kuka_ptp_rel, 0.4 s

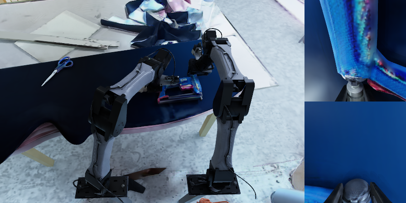R joints 0 127 121 -68 -13 -3, 494 -194 127, 26 23 -94, 10 -97 -21, 44. L joints -32 120 106 -56 -11 55, 432 4 112, 38 -1 -92, -92 -8 -38, 23. Camera -118 22 831, 54 -1 -84, -2 -100 0

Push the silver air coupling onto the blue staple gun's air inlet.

R: PTP_REL {A1 0.03, A2 0.12, A3 0.22, A4 -0.03, A5 0.03, A6 -0.08}
R: GRIP(27.7)
L: PTP_REL {A1 1.25, A2 7.90, A3 14.96, A4 -13.90, A5 4.18, A6 0.30}
L: GRIP(6.6)
